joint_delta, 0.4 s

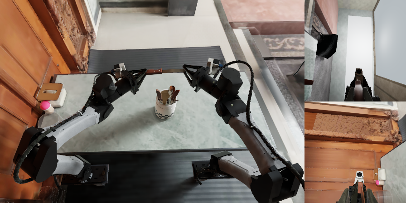R joints 13 60 51 4 -28 82, 332 -150 360, 74 67 -7, 2 -12 -99, 24. L joints -33 80 50 34 20 -97, 344 17 333, 60 -80 7, 3 12 99, 12. Camera -132 10 892, 51 -3 -86, -4 -100 1

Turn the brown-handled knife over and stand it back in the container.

R449423461435445487500 L506499503498515510488
